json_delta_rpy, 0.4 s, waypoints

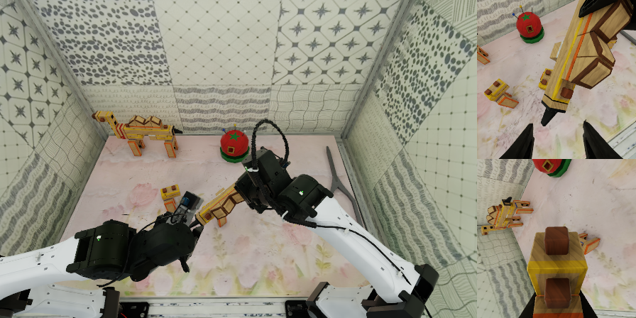R 264 -79 288, 56 41 -72, -44 -58 -68, 31. L 157 49 287, 68 -34 -65, -52 -85 -10, 49. Camera -107 -68 869, 63 0 -77, -1 -100 0

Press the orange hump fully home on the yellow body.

{"right": {"position": {"x": -0.9, "y": -2.0, "z": -8.5}, "rotation": {"roll": -2.0, "pitch": 0.8, "yaw": -0.5}, "grip": 0.00}, "left": {"position": {"x": 0.4, "y": -8.5, "z": -21.4}, "rotation": {"roll": 17.3, "pitch": -15.1, "yaw": -7.0}}}
